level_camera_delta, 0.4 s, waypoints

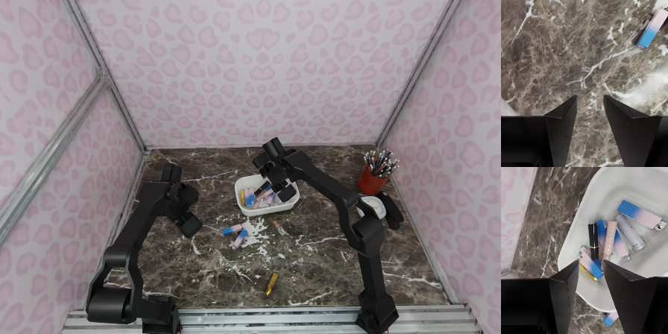R 62 757 558, -27 88 39, 60 47 -65, 29. L -234 753 405, 1 97 25, 72 17 -67, 32. Camera 884, 0 77 64, 100 0 0

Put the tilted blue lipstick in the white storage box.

R500491500500500500501 L500500500500500500499
